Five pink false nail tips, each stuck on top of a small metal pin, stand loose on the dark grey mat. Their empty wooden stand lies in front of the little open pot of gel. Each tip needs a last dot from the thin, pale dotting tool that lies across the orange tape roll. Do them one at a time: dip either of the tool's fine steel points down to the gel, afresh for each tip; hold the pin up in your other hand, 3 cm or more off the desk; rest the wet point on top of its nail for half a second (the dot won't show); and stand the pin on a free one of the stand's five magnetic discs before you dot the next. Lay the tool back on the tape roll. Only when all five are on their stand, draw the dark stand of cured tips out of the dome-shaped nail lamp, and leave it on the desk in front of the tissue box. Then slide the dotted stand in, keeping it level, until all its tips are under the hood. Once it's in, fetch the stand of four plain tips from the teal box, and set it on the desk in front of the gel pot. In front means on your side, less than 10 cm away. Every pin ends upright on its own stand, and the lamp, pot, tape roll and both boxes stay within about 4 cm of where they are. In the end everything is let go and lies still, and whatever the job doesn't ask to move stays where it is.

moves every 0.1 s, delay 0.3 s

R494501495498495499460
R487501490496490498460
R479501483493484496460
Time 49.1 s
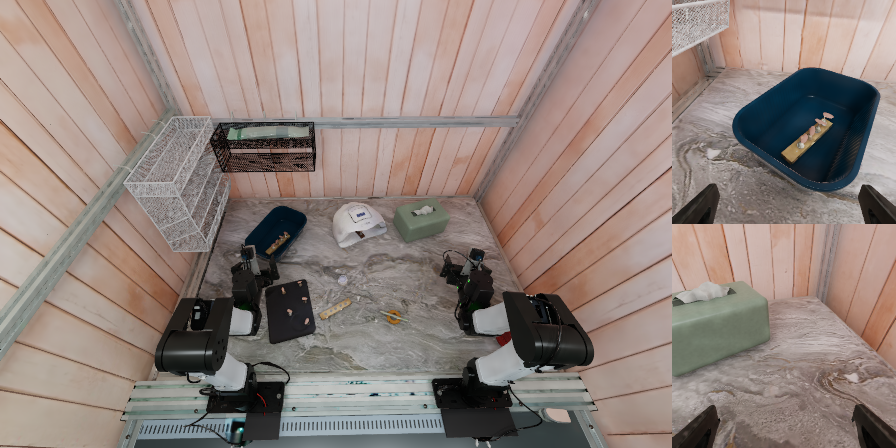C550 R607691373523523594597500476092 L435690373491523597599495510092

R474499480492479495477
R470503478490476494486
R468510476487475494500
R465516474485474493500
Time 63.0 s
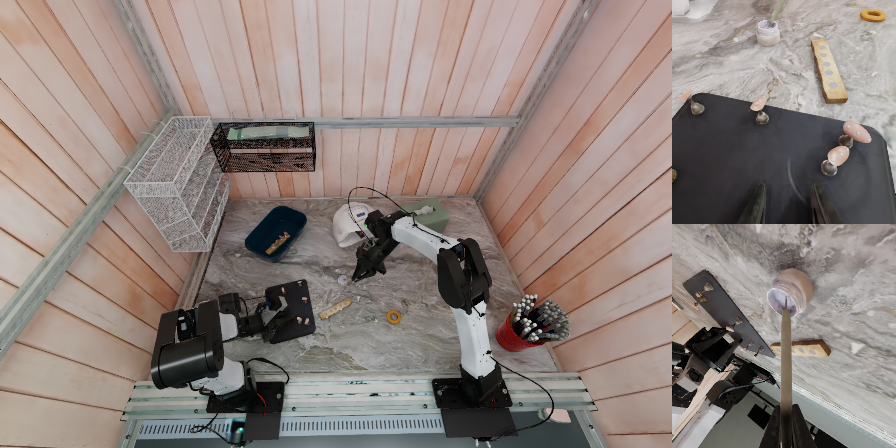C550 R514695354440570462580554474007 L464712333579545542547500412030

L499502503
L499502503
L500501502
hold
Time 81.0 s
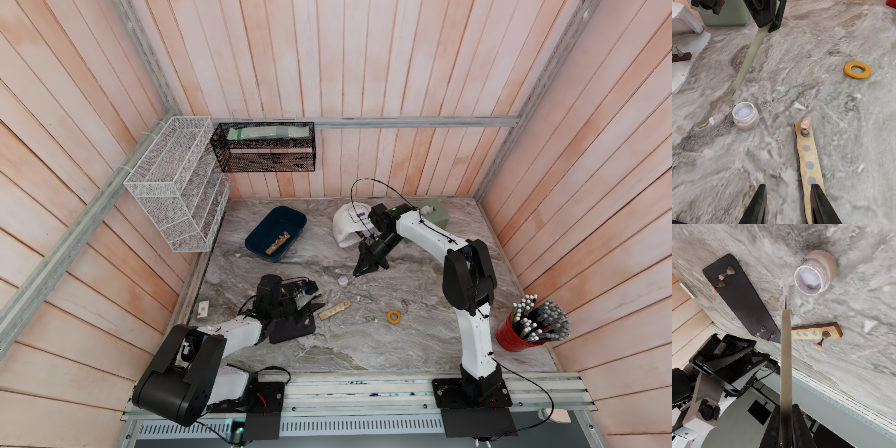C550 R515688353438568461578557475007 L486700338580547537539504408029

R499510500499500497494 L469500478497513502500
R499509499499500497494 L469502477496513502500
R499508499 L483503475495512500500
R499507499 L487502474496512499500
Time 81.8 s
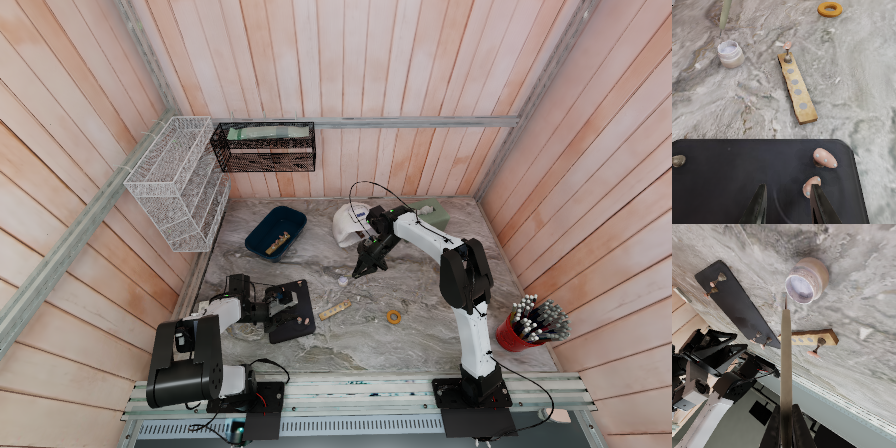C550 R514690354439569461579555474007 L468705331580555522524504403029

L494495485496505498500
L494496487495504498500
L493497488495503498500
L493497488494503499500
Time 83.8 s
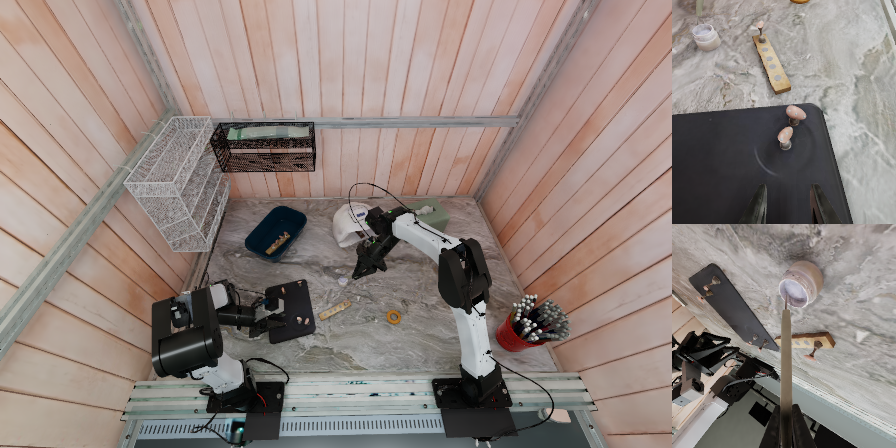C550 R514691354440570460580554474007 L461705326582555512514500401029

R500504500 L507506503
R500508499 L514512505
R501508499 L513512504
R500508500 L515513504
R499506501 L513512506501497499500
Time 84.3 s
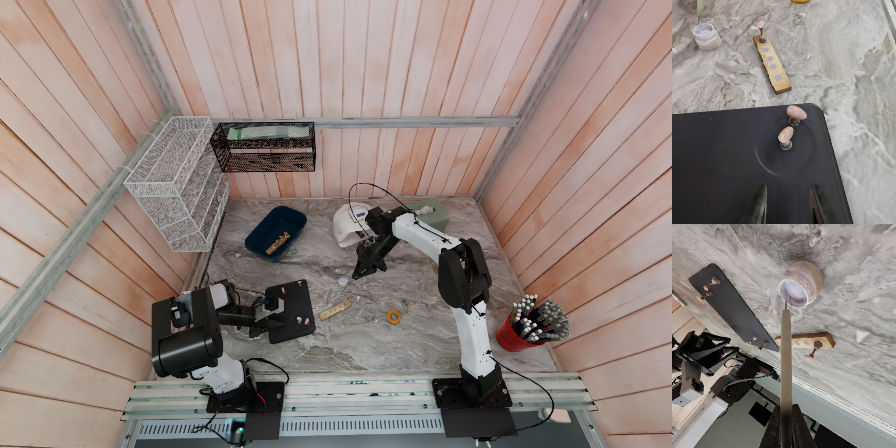C550 R515692353440570460580554474007 L462706326582556512514501401029

R499506501 L515511506501498498500
R500506501 L515510505502498498500
R500505501 L512507507502498498500
R500503501 L512505506502498497500
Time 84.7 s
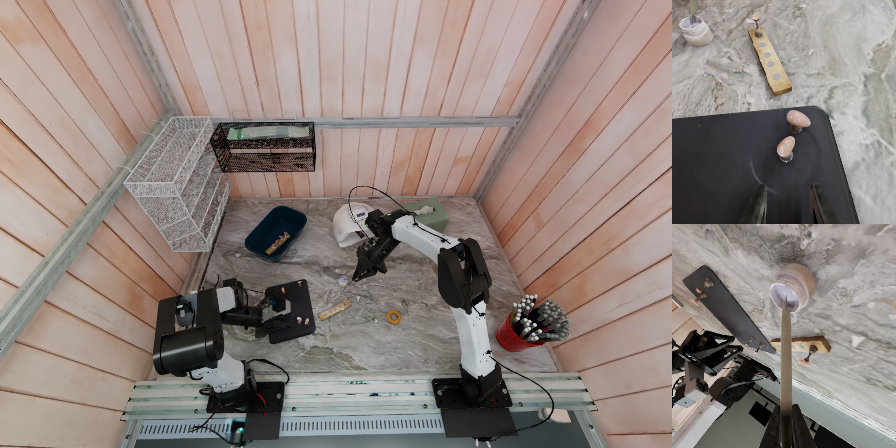C550 R515694353440570460580554474007 L466710326581557511513500401029

R500503501 L512503506502498497500
R500502501 L513502504501499497500
R500502501 L513502503501499497500
R500502501 L510500503502499497500
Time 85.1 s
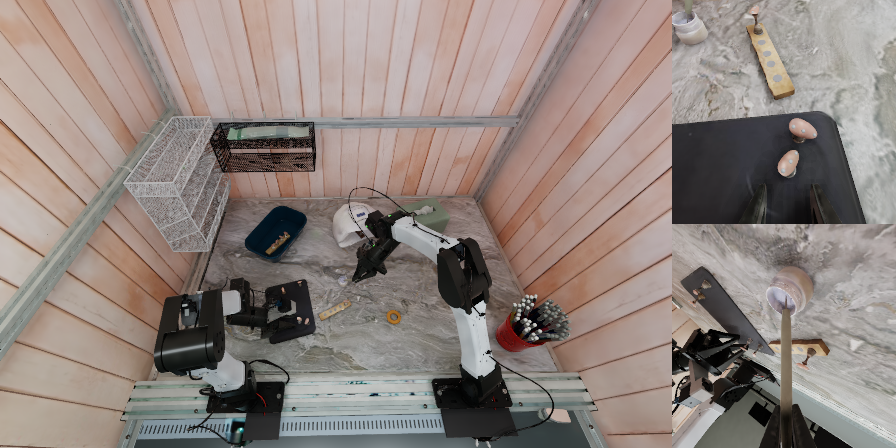C550 R515695353440570460580554474007 L468712327581558512514501401029

L507500502502499497500
L505499501501499497500
L505499500501500497500
L505499499501500497500
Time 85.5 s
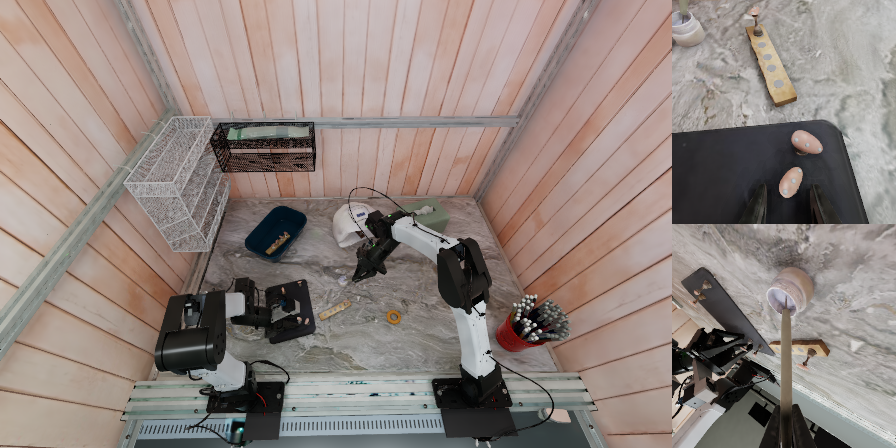C550 R515695353440570460580554474007 L470713328580558512515501401029

L505499499501500497500
L505499499501500497500
L503498500
L502498501
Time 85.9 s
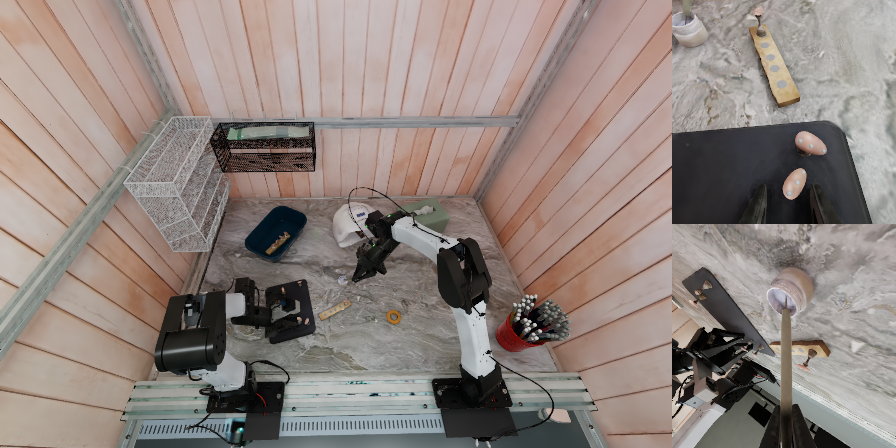C550 R515695353440569461580554474007 L471713328581558513515501401029

hold
hold
hold
hold
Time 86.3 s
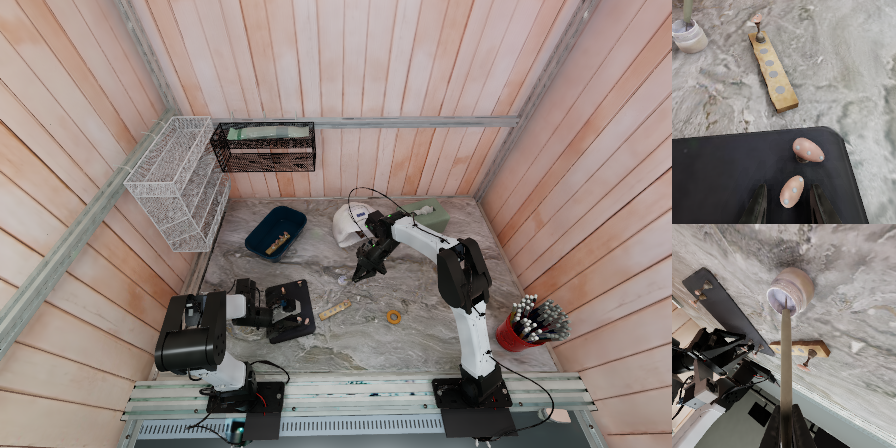C550 R515695353440569461580555474007 L472713328582556514515501401029

R501500500 L500500499500500500471
R501499500 L500500499500500500471
R500496500 L500501499500500500489
R500492500 L500501500500500500491
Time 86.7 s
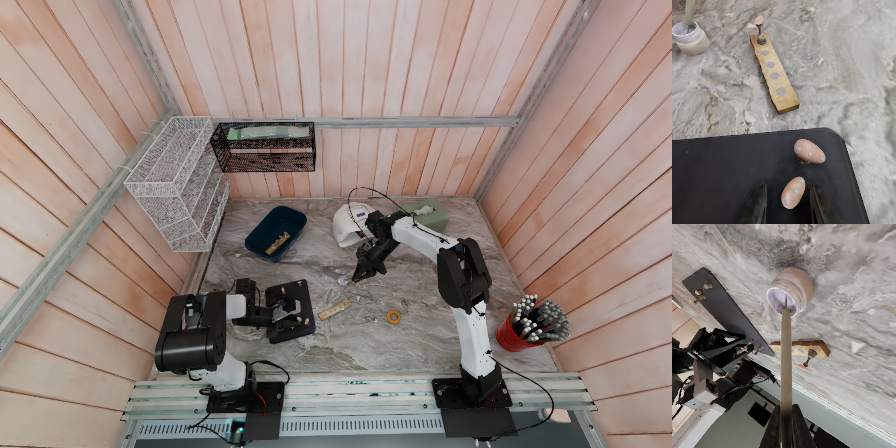C550 R515695353440569461580555474007 L472712328582555514516501401012

R500485500 L500499500500500500491
R500478501 L500498500500500500491
R499468501 L500490500
R499462500 L500483500
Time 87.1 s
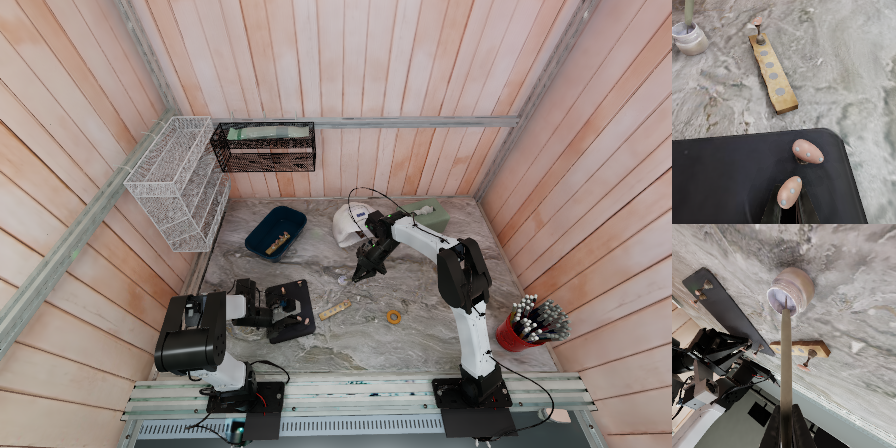C550 R515695353440569460580554474007 L472712328582555514516502401010

R502465488502500502494 L503470501
R505470476503500504494 L507461503498499500491
R506474473504500504494 L507465503
R503469470508500508494 L518478505496496500491
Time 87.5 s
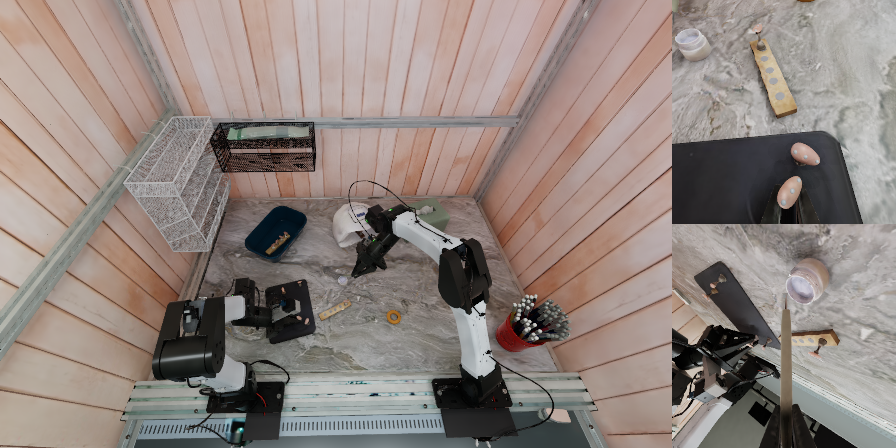C550 R514689354440569461580555475007 L472710328582555515515503401010

R500468470511500511494 L528491508494493500491
R501471466511501511494 L538498514495491500491
R499471469511501512494 L537502523497487501491
R496473477510501512494 L529502529499485502491
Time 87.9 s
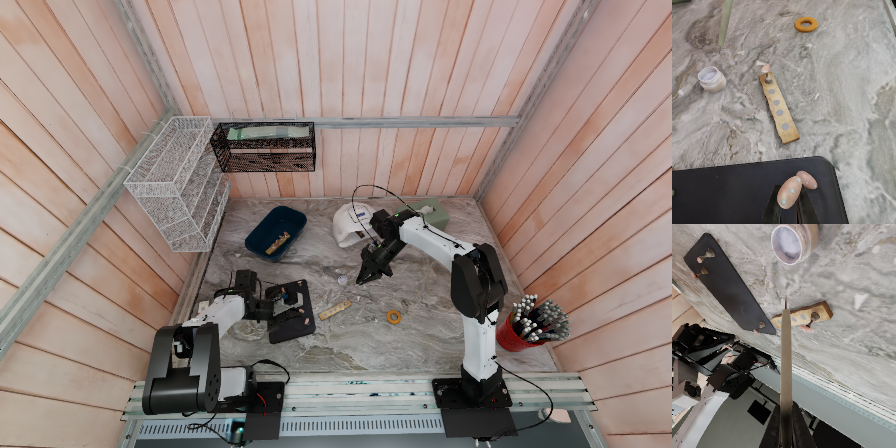C550 R518686343439569461579556476007 L478699328583554513514503401010

R493479484509501511494 L527502534502484502491
R491484488507501509494 L525503534502484501491
R490486489506500508494 L524504531502486501491
R490485491505500508494 L520503529503486501491
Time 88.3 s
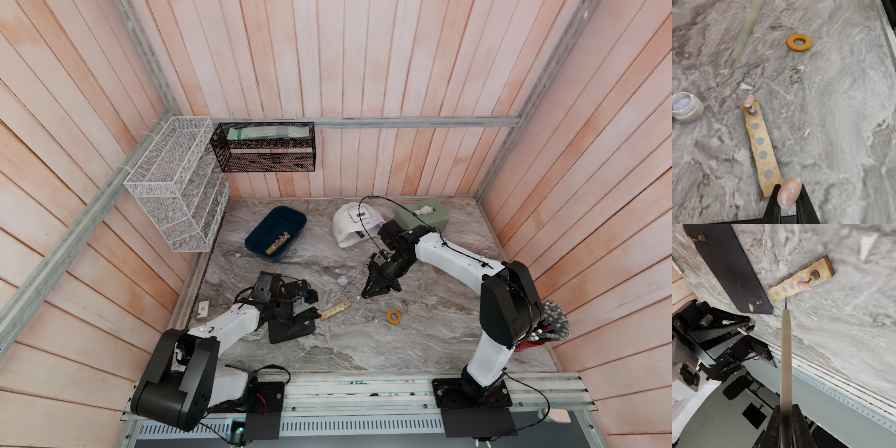C550 R520682333435568466576562479007 L491700330582555514518499402010

R491484493505500508494 L516500528505488501491
R493483496504501507494 L510498525506490501491
R492484497504501506494 L507498524506491501491
R491485497504500506494 L507497522505492501491
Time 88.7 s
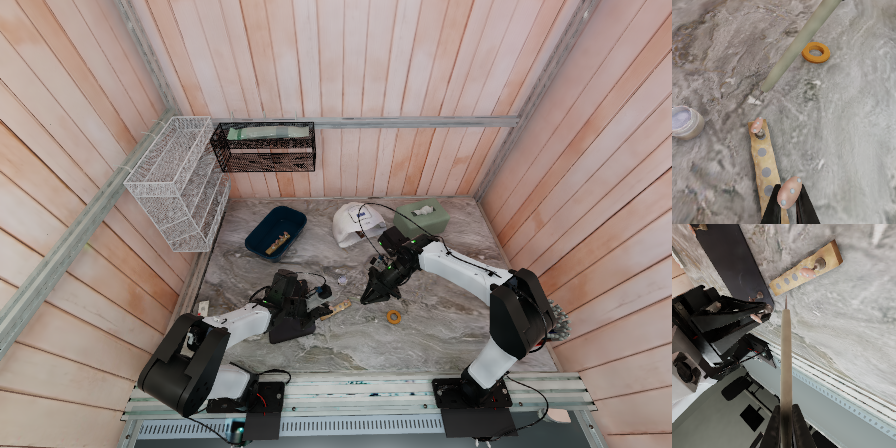C550 R519684329434567468574564481007 L499702333581556518525496403010

R490487496503500506494 L509498521505493501491
R491488496503500505494 L509497521506493500491
R491487497503500505494 L510495523506493500491
R491487497504500505494 L510494524507493500491
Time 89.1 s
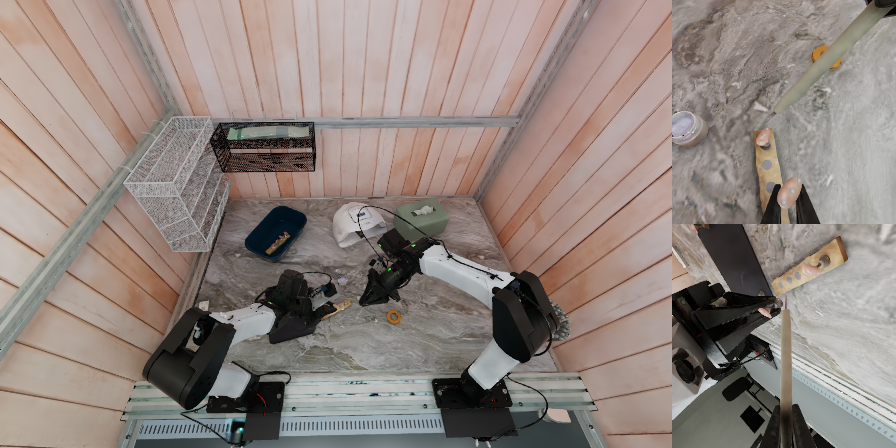C550 R518685329433567468574565481007 L501703334579557521528496404010

R492487498504500505494 L508493523507494500491
R494486499503500505494 L506492522507494500491
R495484500504500505494 L504492521507495499491
R495484500504500505494 L503492519507495499491
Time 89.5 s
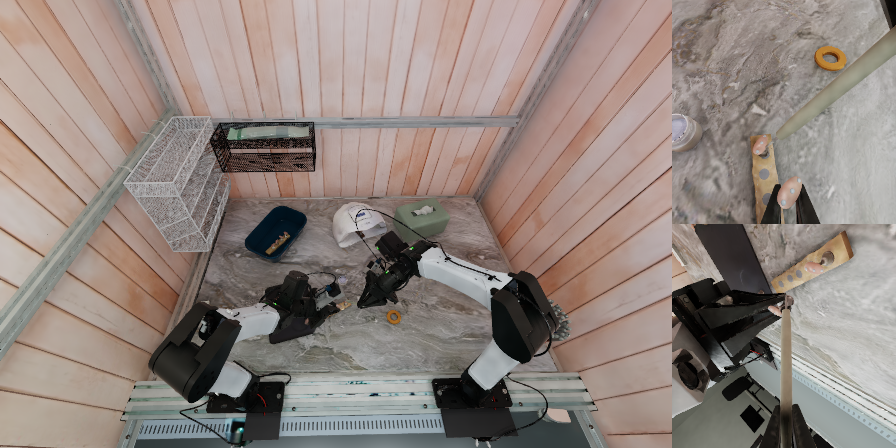C550 R517686328433567468574565481007 L503704335579558522530495405010

R495484500504500505494 L503492519507496500491
R496484500503500505494 L502493518506496500491
R496485500503500504494 L502493515505497500491
R497490499501500503494 L501496510504498500491
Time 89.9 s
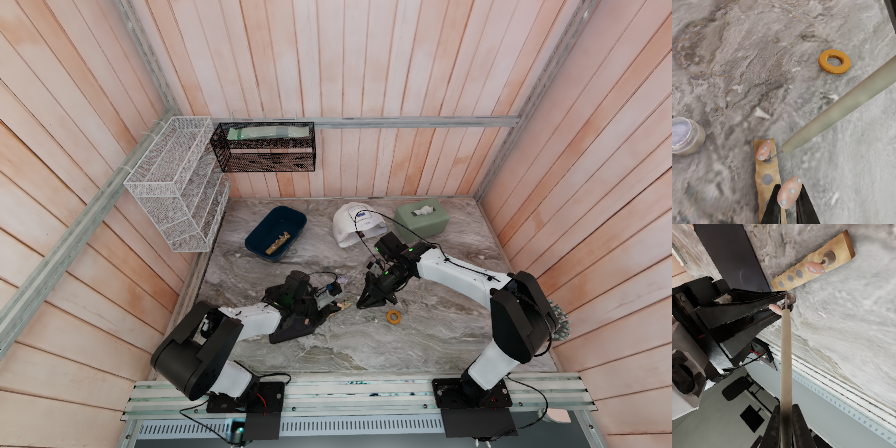C550 R516686328432567468573566481007 L503704336578557525532497405010

R497495500 L500498505
R498497500 L500500502
R499498501
hold
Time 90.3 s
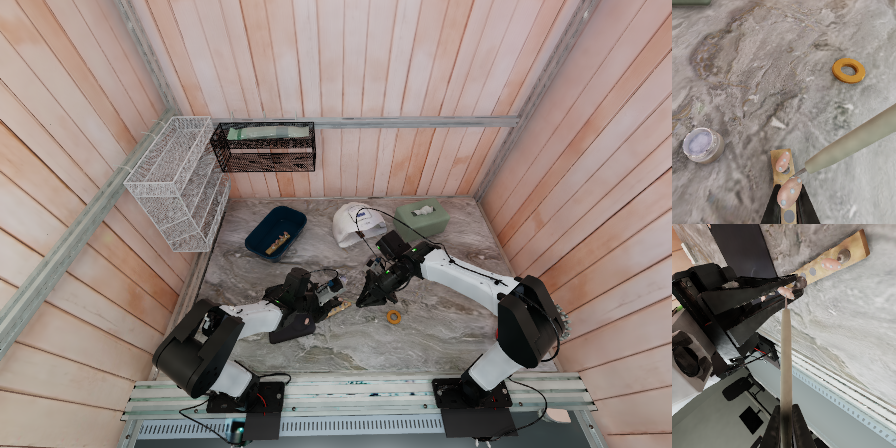C550 R516682327430565470571568483007 L504702340578556529534501406010

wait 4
R498501501
R496503500
R496506500
R496508500
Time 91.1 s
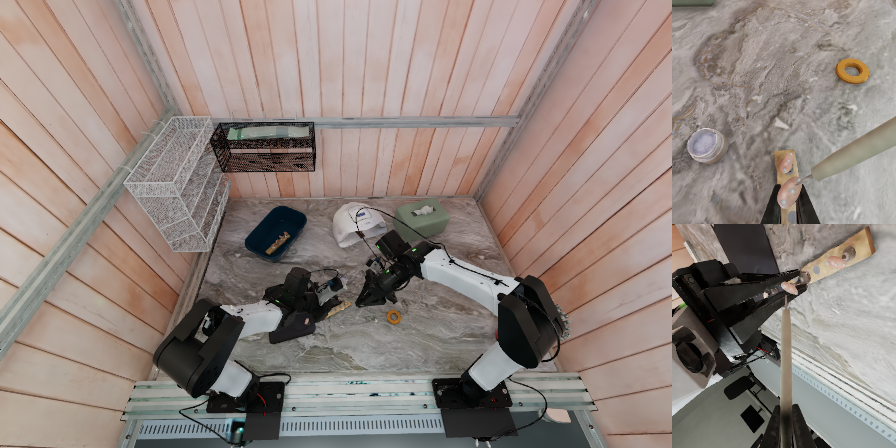C550 R515682327430565470571569483007 L504702340578556530535501406010

R497511501
R499514501
R500514499
R501515498498500498494
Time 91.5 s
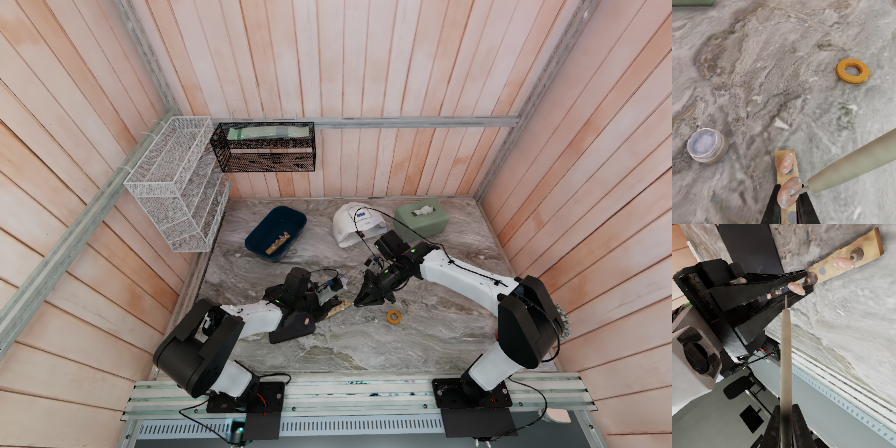C550 R514681328429564471570570484007 L504702340578556530535501406010

R502515497497500497494
R502515497497500497494
R503514497497500497494
R503515497497500497494
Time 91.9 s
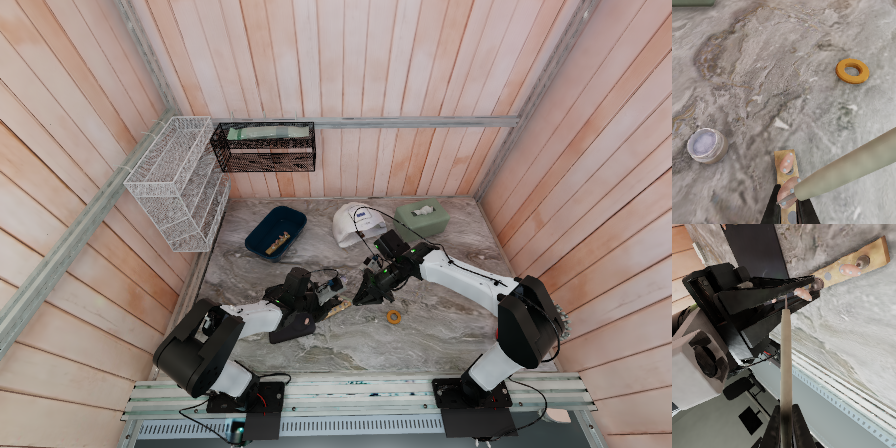C550 R513681328428564472569571485007 L504702340578556530535501406010

R502513497497500497494
R502508499
R501503500
hold
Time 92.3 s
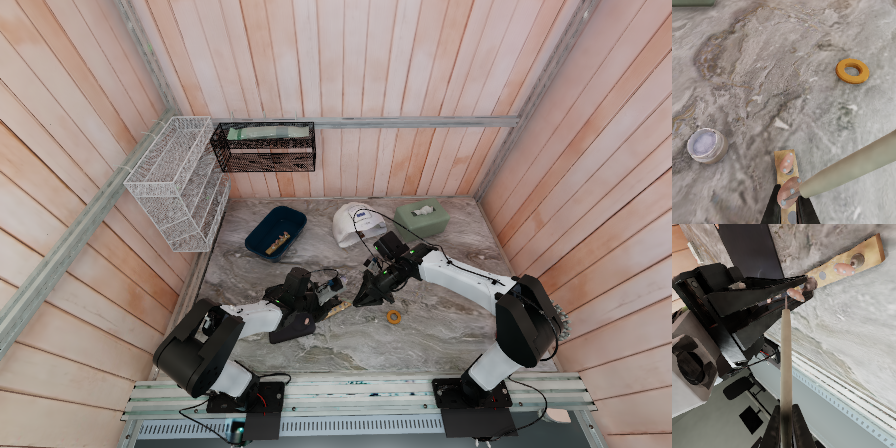C550 R514684327429564470570569483007 L504702340578556530535501406010

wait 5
R501503500
R501504500
R501504500
R501504500
R501503501 L500498501
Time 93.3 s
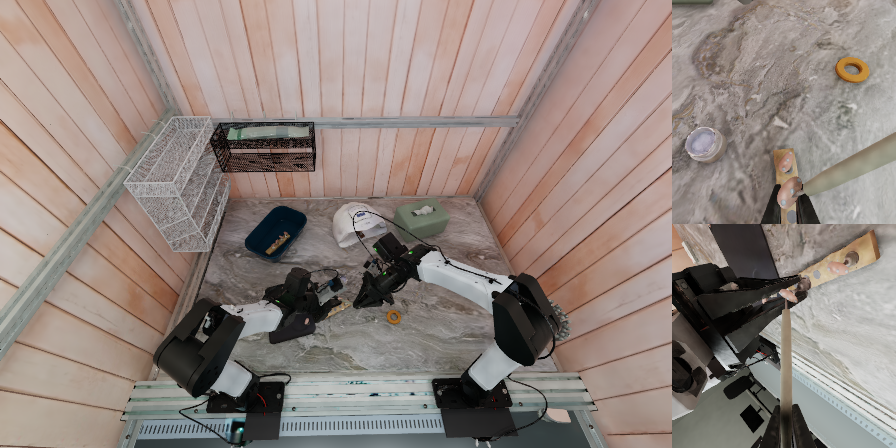C550 R514685327430564470570569483007 L504703340577556529535501406010

R501503501 L501498501
R501503501 L501498501
R501503501 L501498501
R501503501 L501498501
R501503501 L501498501
R501502501 L501498501
R501502501 L501497501
L501497501
L501497501
L501498501
L501497501
L501497501
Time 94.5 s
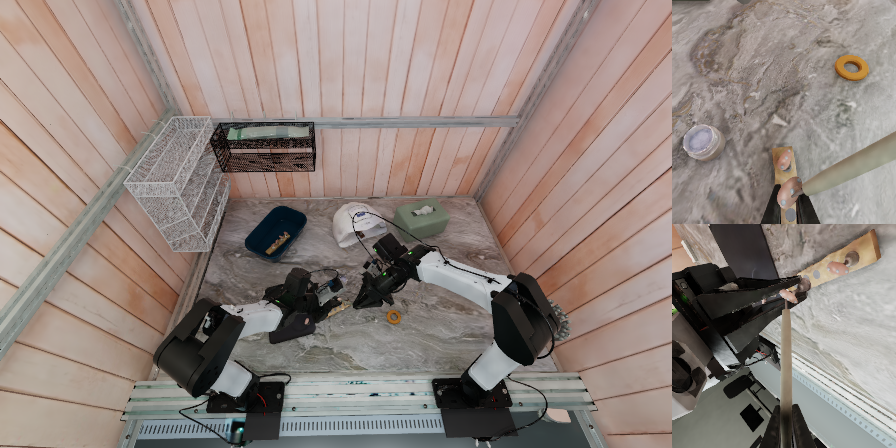C550 R514685327429564469570569483007 L504703340577557529535500406010

L501498501
L501498501
L501498501
L501498501
R501500500 L501498501
R501499500 L501498501
R502495500 L501499501
R503492500 L501500501
R508487509499501498494 L502507502
R512482518498500497494 L503514502
R515483525497500497494 L501519501
R515485524497499497494 L497523497497499502491
R511483516498497500494 L494526494495498504491
R507481511499496502494 L491528492493498505491
R503481506500496503494 L490530490492498506491
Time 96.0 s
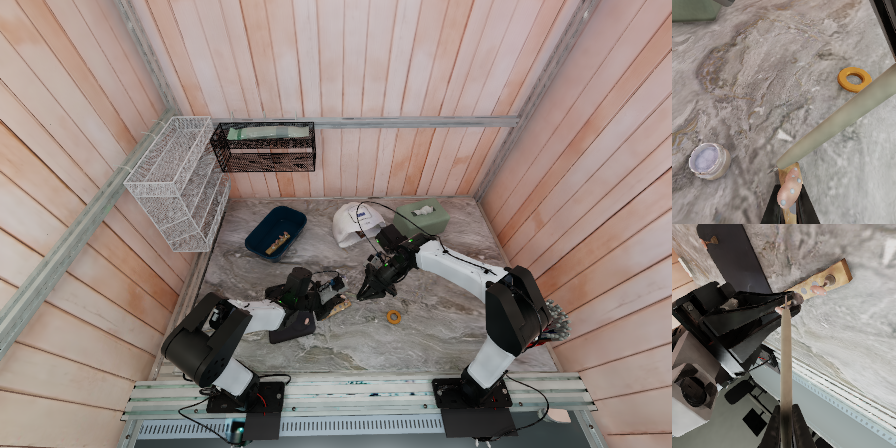C550 R518685336434568469575563478007 L507702342581550531533505406010

R502482506500497504494 L489531489491497506491
R501482505500497504494 L488531489491497507491
R500482507501498505494 L488531489491497507491
R500482508501498505494 L488531489490497507491
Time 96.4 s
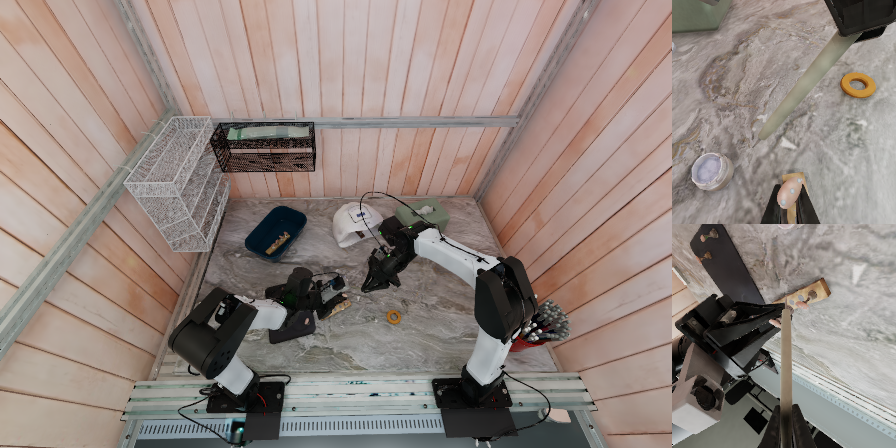C550 R521684339436570466577560477007 L508702343582548532532507406010

R500482508501498505494 L488532488490497507491
R498482506502498505494 L487533488490497507491
R497483503502498505494 L487533488490497507491
R496483500502498506494 L487530488490497507491
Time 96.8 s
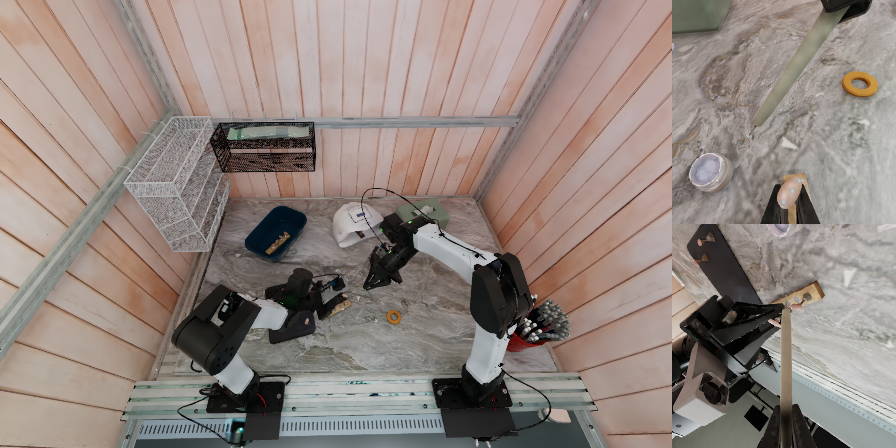C550 R522683341437570465578558477007 L508703344582548532532507406010

R495483500502498506494 L487528489490497507491
R495483501503499506494 L487527488490497507491
R495483502503499506494 L487527488490497507491
R495485501502499506494 L487527488490497507491
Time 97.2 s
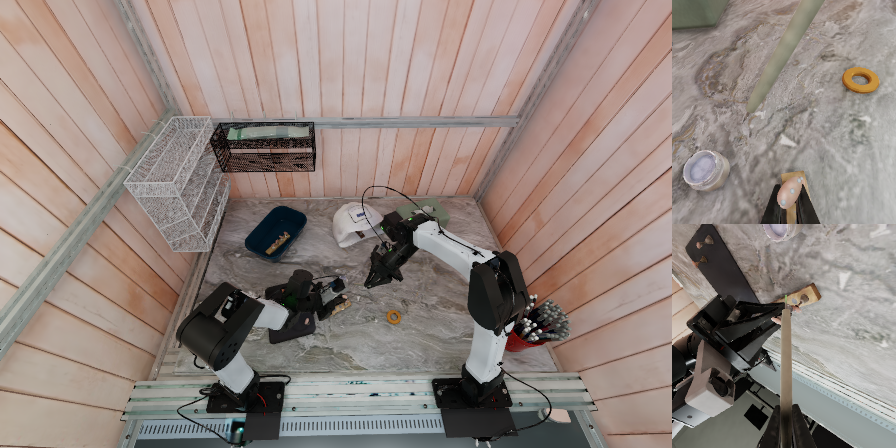C550 R523683342438570464578557477007 L508705343582548531532507406010

R495486500502499506494 L488525490491497507491
R497490499501500504494 L490522492492497507491
R498492499 L491522491492497506491
R499494499 L491521491492497506491
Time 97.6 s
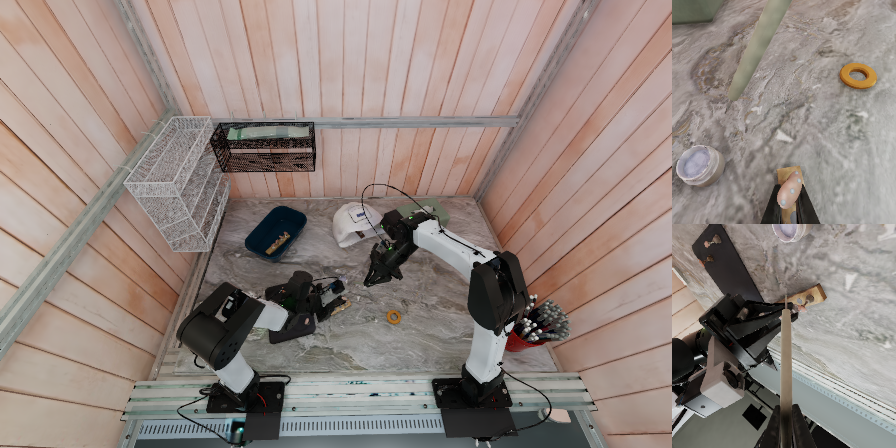C550 R522681343437569465577560479007 L507706342582549531532506405010

R500494499 L491520492492498506491
R500496500 L491519493492498506491
L492519493493498506491
L493518492493499506491
